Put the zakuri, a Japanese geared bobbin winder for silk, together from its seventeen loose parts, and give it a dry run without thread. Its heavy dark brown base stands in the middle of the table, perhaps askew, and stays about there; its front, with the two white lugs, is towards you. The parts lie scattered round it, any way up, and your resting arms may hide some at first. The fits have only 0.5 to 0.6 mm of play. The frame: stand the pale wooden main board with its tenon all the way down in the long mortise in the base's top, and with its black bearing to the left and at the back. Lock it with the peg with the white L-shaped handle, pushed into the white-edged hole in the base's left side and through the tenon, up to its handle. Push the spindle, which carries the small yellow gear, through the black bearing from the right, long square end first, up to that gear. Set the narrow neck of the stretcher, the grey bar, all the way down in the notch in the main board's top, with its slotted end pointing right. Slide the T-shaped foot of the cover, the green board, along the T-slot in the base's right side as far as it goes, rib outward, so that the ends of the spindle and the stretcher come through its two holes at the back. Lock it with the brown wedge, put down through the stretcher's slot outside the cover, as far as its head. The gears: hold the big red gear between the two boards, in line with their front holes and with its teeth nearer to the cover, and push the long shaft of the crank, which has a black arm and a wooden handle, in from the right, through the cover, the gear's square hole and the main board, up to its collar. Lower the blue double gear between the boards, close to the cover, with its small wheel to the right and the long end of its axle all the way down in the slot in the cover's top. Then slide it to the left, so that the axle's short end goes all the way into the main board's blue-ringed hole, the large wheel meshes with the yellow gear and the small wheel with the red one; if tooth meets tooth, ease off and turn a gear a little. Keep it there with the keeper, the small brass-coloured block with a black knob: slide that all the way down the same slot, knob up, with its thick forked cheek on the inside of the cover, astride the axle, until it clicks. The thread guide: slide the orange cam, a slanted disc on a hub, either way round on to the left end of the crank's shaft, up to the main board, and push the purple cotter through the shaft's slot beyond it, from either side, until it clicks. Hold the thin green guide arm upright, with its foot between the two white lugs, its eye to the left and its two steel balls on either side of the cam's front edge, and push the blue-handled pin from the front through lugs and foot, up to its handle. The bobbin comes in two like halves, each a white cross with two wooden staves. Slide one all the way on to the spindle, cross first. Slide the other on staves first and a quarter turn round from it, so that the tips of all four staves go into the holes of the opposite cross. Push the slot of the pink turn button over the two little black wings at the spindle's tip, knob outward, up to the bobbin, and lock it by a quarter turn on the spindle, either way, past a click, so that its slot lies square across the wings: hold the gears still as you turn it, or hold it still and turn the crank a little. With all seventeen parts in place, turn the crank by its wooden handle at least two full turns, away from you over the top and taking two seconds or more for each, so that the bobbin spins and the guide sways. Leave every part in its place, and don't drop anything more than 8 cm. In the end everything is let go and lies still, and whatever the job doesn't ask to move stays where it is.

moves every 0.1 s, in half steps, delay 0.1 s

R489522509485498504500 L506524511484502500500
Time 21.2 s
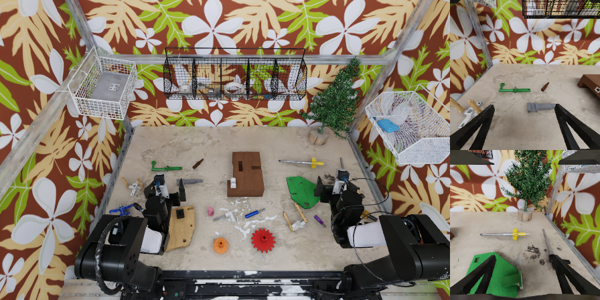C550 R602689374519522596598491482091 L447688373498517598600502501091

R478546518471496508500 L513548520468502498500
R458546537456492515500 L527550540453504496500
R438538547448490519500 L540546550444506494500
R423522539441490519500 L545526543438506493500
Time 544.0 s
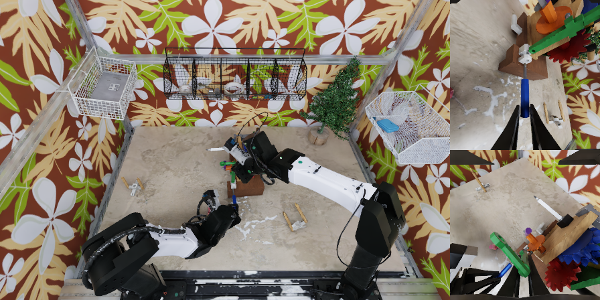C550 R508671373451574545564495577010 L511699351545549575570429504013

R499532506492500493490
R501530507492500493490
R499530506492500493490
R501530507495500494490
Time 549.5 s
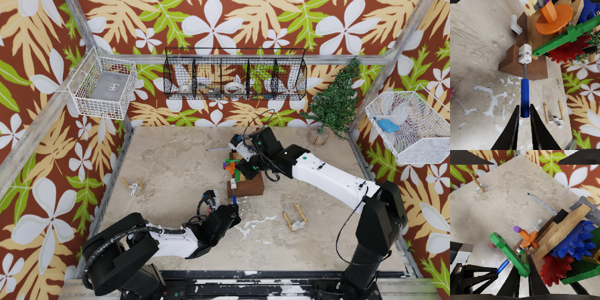C550 R512671375450576543566501575010 L511699351545549575570429504013

R493494498
R493494498
R493494498
R493494498
R493494498
R493494498
R493490498500498500491
R492486496500498497491
R483484495502496496491
R477482493502494496491
R477482493505494496491
R478484492506494498491
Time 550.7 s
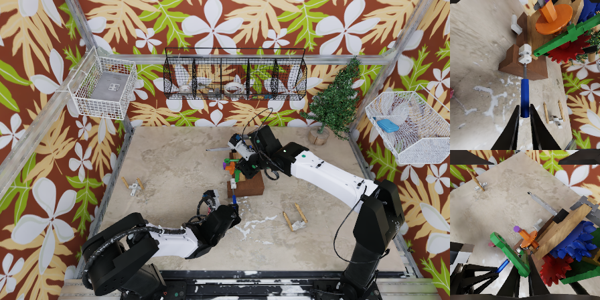C550 R511671375452577541566501575010 L511699351545549575570429504013

R479490494506494501491
R479496494506494501491
R479496494506494501491
R479496494506494501491
R479496494506494501491
R479496494506494501491
R479496494506494501491
R479494494506494501491
R479496494506494501491
R479496494506494501491
R474490490507494497491
R472486487508492494491
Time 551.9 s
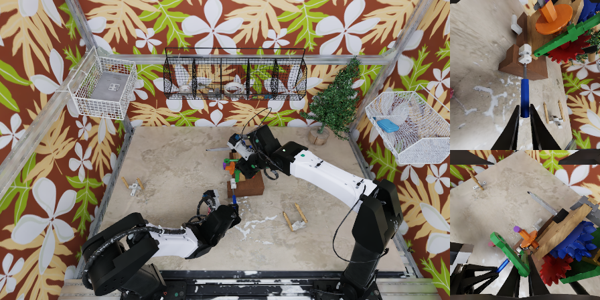C550 R511671375453578541566500575010 L511699351545549575570429504013

R459484481510490490491
R450482476511488488491
R453484476511486494491
R454484478507486499491
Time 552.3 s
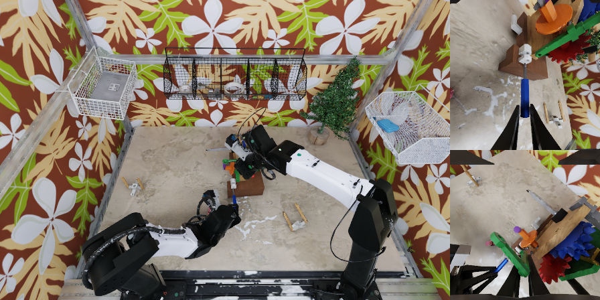C550 R511671375459580543567494574010 L511699351545549575570429504013

R457488478507484505491
R455496480505484506491
R457494478505484506491
R457494478503486507491
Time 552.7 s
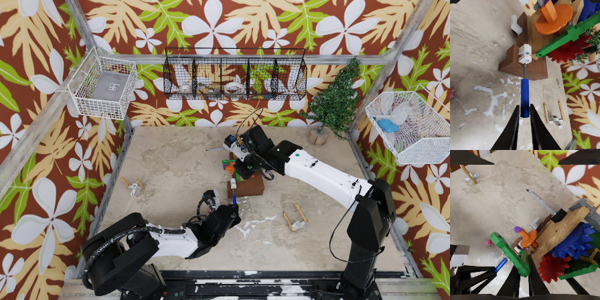C550 R510671375461581544566491574010 L511699351545549575570429504013

R457494478503486507491
R457494478503486507491
R457494478503486507491
R457494478505486506491
R457494478505486506491
R457494478503486507491
R457494478503486507491
R457494478503484507491
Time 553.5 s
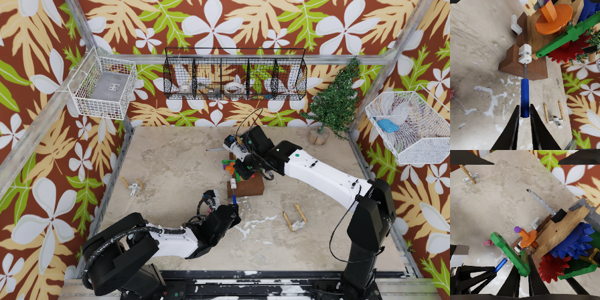C550 R510671375461581545566491574010 L511699351545549575570429504013

R470496485502490506491
R484498493501496504491
R491496495501498502491
R499496498500500500491
R499494493507500505491
R500492487512498508491
R501488482520496512491
R505474481528496516491
R506464482532496518491
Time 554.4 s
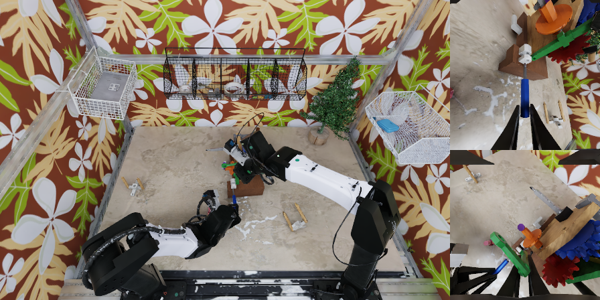C550 R510674373458578546565491575010 L511699351545549575570429504013

R508462481535496518491
R507466484531498513491
R519478492525502506491
R534490514520510497491
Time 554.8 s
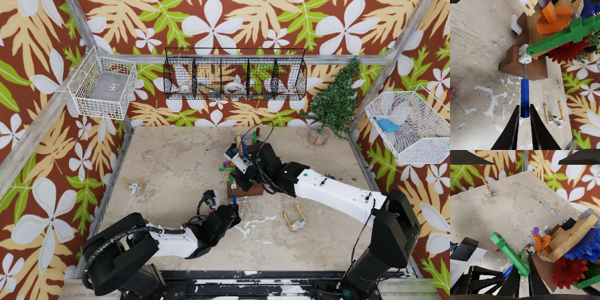C550 R506670367443565551561491579010 L511699351545549575570429504013

R543500522514516489491
R548504521510516487491
R551508518507518484491
R552510517506518482491
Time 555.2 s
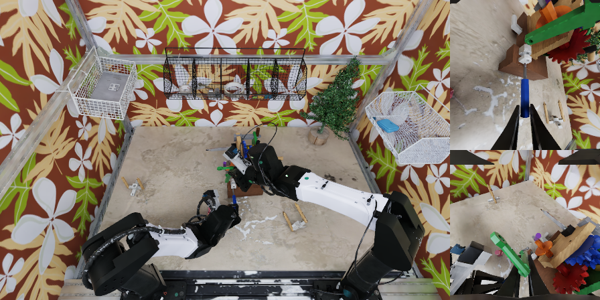C550 R504668367439560552560490580010 L511699351545549575570429504013

R549510517505518483491
R541512516503516485491
R531514513503514487491
R523514512500510490491
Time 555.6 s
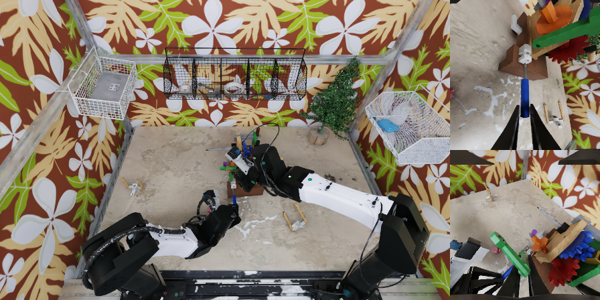C550 R508668367443561555561486578010 L511699351545549575570429504013

R515510509501508494491
R508502507
hold
hold
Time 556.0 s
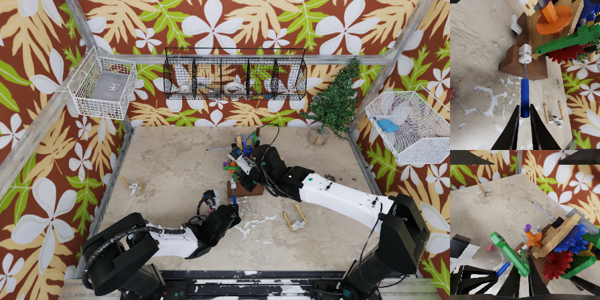C550 R510670368448563558564483575010 L511699351545549575570429504013

hold
R497498500
R496498498
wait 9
R501506504
R502512506500500503491
R502514506
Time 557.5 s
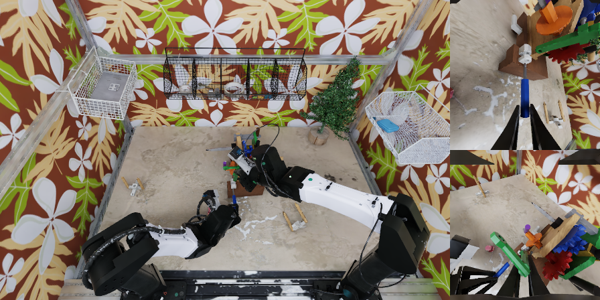C550 R510670369448562558564483575010 L511699351545549575570429504013

R498516504
R493514501499498498491
R492514499
R492518493
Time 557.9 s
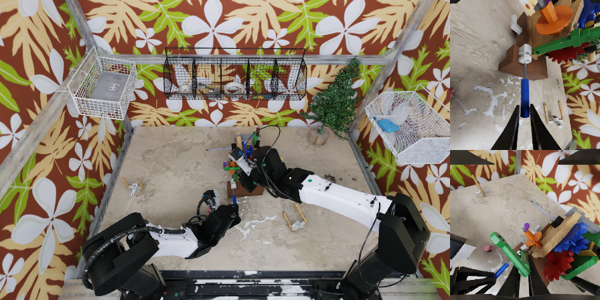C550 R511671369448562559565483575010 L511699351545549575570429504013

R495522491496498495491
R495522491496500495491
R493520498493500495491
R493518503491500495491
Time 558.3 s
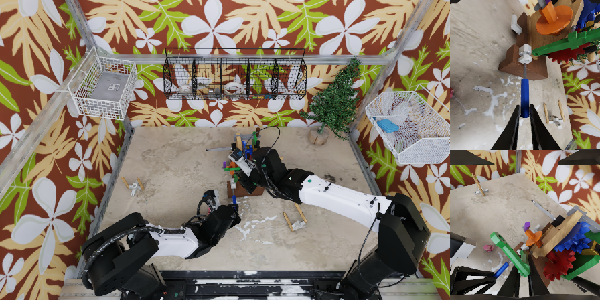C550 R511672369448562559564483575010 L511699351545549575570429504013

R494520505489500493491
R492520509487500493491
R490522510487502493491
R491520508488500494491
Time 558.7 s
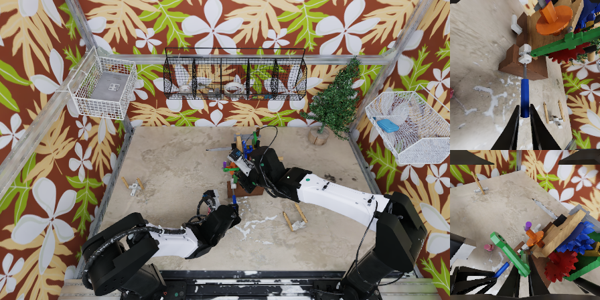C550 R510673369449564557564484575010 L511699351545549575570429505013

R493520503491500495491
R496520501491500495491
R494520499492500496491
R494520499492500496491
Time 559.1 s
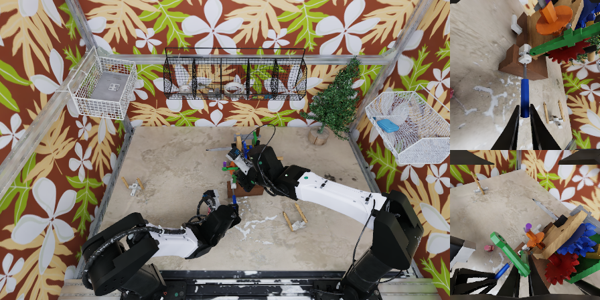C550 R509672369449565557564485575010 L511699351545549575570429505013

R496520501493498495491
R497520500493498495491
R499520498493498495491
R502520496493500495491
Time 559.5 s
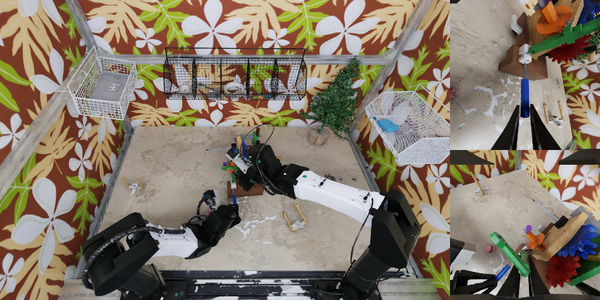C550 R509672370449566556564485575010 L511699351545549575570429505013

R503520495495500497491
R503520495495500497491
R503520495495500497491
R503520495495500497491
R500500500500500500491
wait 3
R502496499
R503492497
R506494495
R511496491
R511496491
R511496491
R511496491
R511496491
R509496492
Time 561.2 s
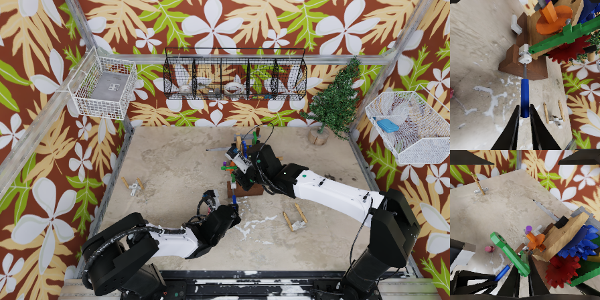C550 R509672370449566556564486575010 L511699351545549575570429505013

R508496494
R506494498
R503490500
R500486500
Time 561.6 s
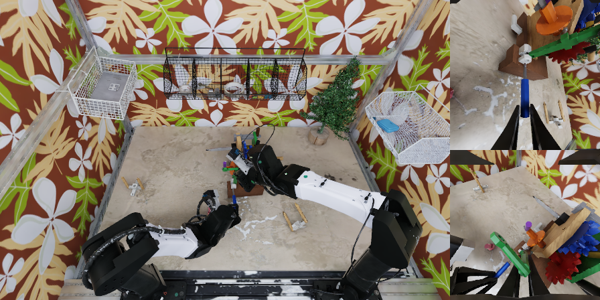C550 R510673369450567555564486575010 L511699351545549575570429505013

R500486500
R500488500
R498488501
R497490503
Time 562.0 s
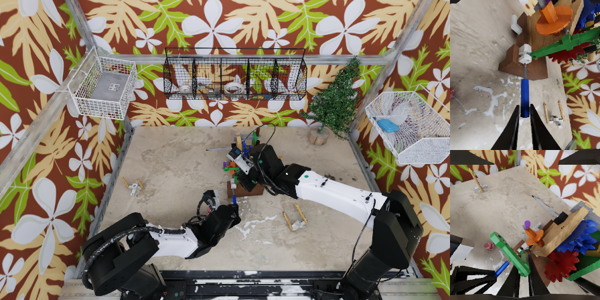C550 R511673369451567555565486575010 L511699351545549575570429505013

R497490503
R497492503
R497490503
R497492503
R495492504
R495492504
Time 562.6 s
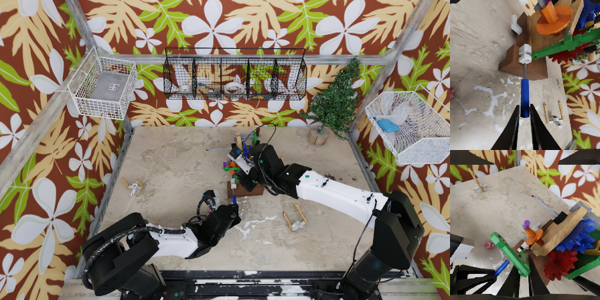C550 R511673369451567555565486575010 L511699351545549575570429505013

R495494504
R495494504
R495494504
R495494504
R495494504
R495494504
R495494504
R497496503
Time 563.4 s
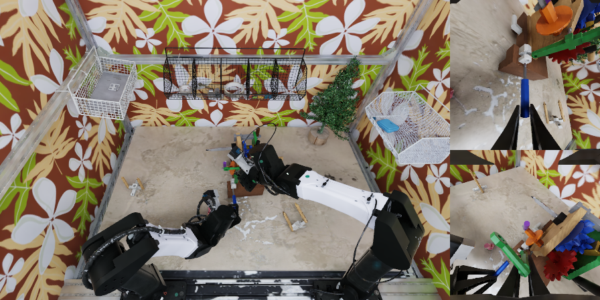C550 R511672369450567556565486575010 L511699351545549575570429505013

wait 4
R496502501
R494506502496500498491
R491508505
R488514504495500497490
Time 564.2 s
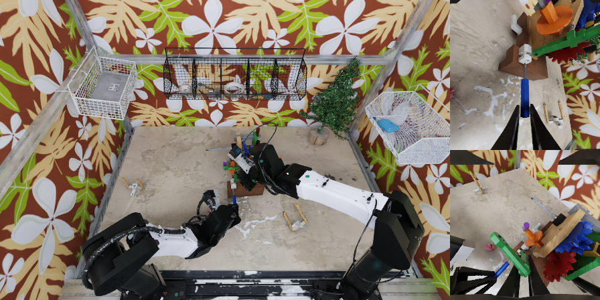C550 R510671370450566556565486575010 L511699351545549575570429505013

R490526503491500495491
R491538502488500492491
R494536499488500492491
R497530497489500493491
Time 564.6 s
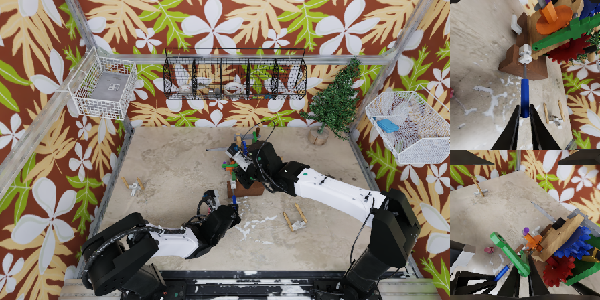C550 R509671371450566556565486575010 L511699351545549575570429505013

R499526496491500495491
R499526496491500495491
R500526497491500495490
R499524498492500496491
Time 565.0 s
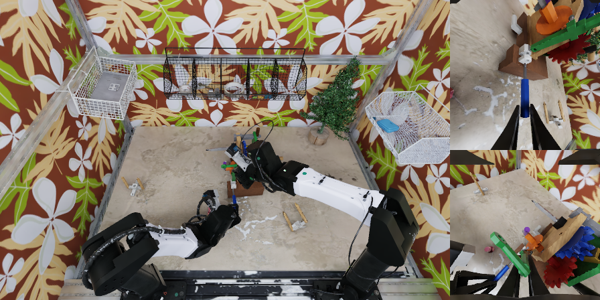C550 R509671371450567555564486575010 L511699351545549575570429505013

R500522497493502495491
R500518497495502497490
R503516497
R503516497
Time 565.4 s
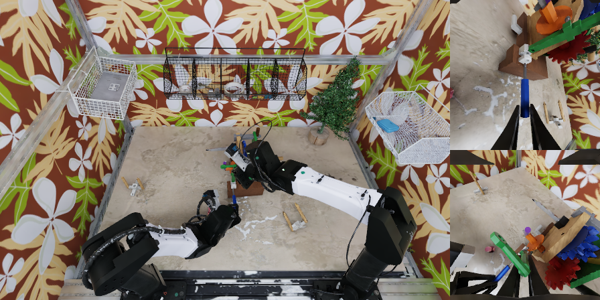C550 R508672371450568554565487575010 L511699351545549575570429505013

R503516497
R503516497
R505516496
R500500500500500500491
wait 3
R500500497
R501498494
R501498492
R501498489
R502500486
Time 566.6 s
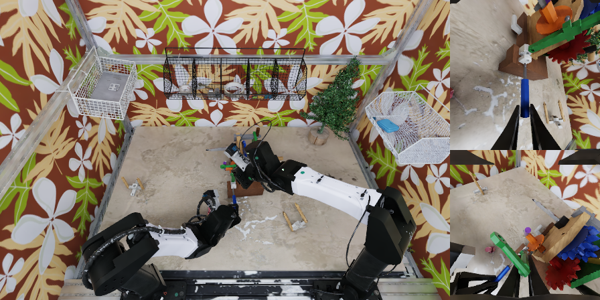C550 R508672371450568554565487575010 L511699351545549575570429505013

R504500486
R506502488
R507506487
R508508488
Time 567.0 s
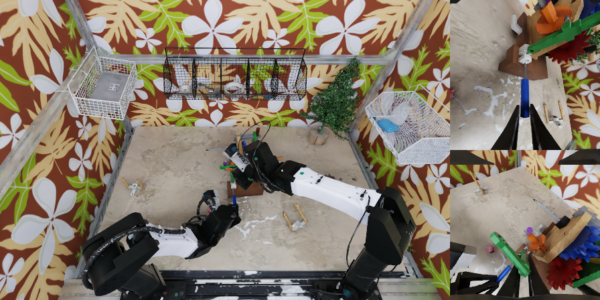C550 R507672370451568554565487575010 L511699351545549575570429505013

R508512488
R507512489
R507510489
R507512489
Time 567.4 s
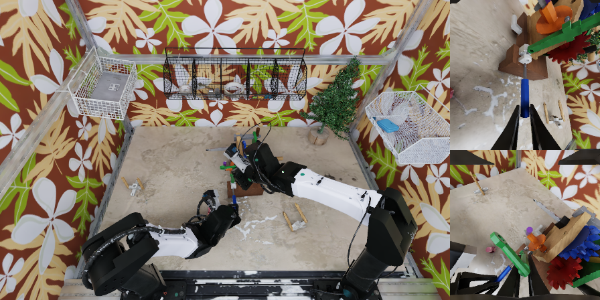C550 R508672370450567555565487575010 L511699351545549575570429505013

R507510489
R507510489
R507510489
R507512489
R507510489
R505510491
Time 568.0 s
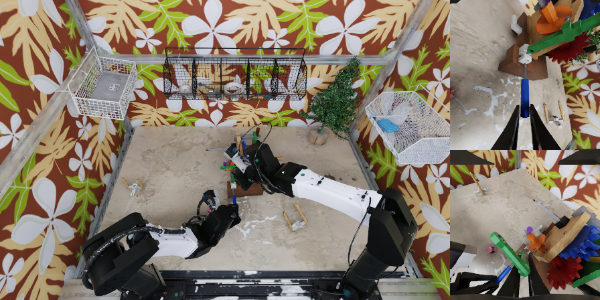C550 R508672370450567555565487575010 L511699351545549575570429505013

R505510491
R505506491
R505500491
R505498491
R505494491
R505494491
R505494491
R505494491
R505494491
R504492492
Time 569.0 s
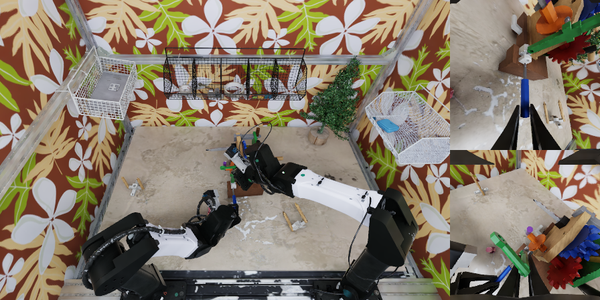C550 R508672370450567555565487575010 L511699351545549575570429505013

R503492495
R503490497
R502488499
R502488499
R500488497
R502488499
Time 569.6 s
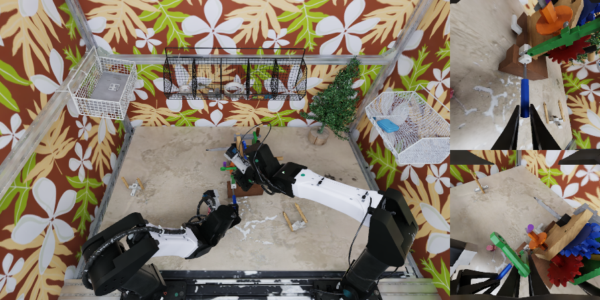C550 R508673369451568554565487575010 L511699351545549575570429505013

R502490499
R499490498
R497494500
R494498505
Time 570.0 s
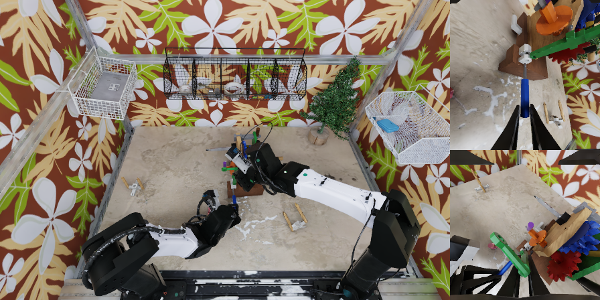C550 R509672368451569553565488575010 L511699351545549575570429505013

R493496511
R493496511
R493496511
R493496511
R493496511
R493496511
R493498511
R496498508
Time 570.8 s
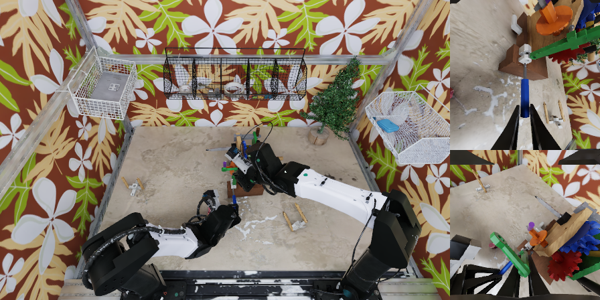C550 R509672368450569553564488576010 L511699351545549575570429505013

R497498505
R500496503
hold
hold
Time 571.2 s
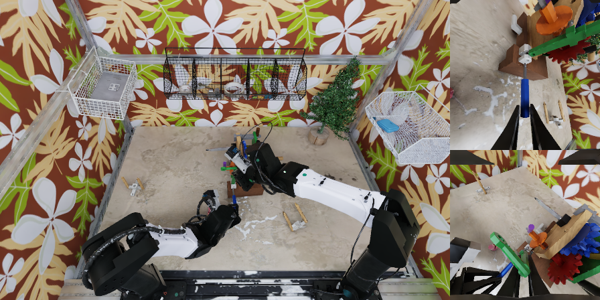C550 R508672369450568553564488576010 L511699351545549575570429505013

hold
R503500503
R504502505
R505504503
R507506505
R507510505
R508514504
R506518501
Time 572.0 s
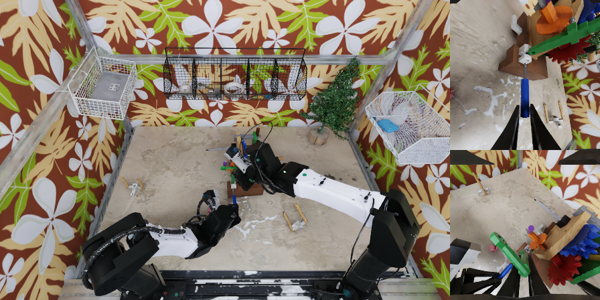C550 R508671369449567554565488575010 L511699351545549575570429505013

R507522499
R509524498
R510526497
R510524497
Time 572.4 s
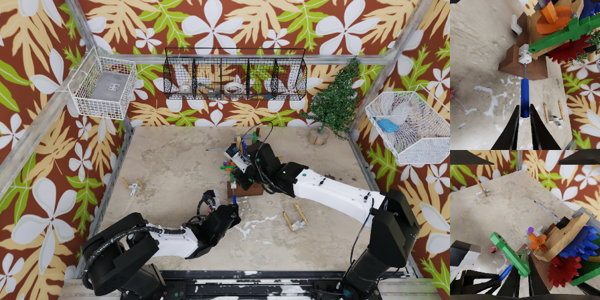C550 R507671369449566555565488575010 L511699351545549575570429505013

R510524497
R510522497
R510522497
R509518498
